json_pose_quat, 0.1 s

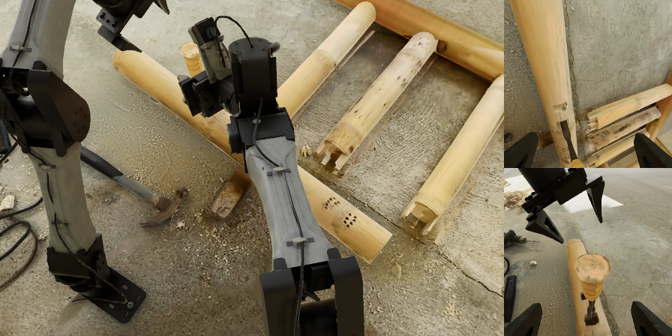R 392 214 249, 36 86 -36, 92 -38 0, 84. L 440 376 225, 38 -18 -91, 90 -15 41, 92. Camera 42 -105 789, 38 23 -90, 52 -85 0
{"right": {"position": [0.392, 0.214, 0.249], "rotation": [0.313, -0.684, -0.460, -0.471], "gripper": 0.084}, "left": {"position": [0.440, 0.376, 0.225], "rotation": [0.197, 0.753, 0.621, 0.093], "gripper": 0.092}}

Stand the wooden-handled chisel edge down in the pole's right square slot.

{"right": {"position": [0.378, 0.179, 0.264], "rotation": [0.306, -0.688, -0.464, -0.466], "gripper": 0.090}}
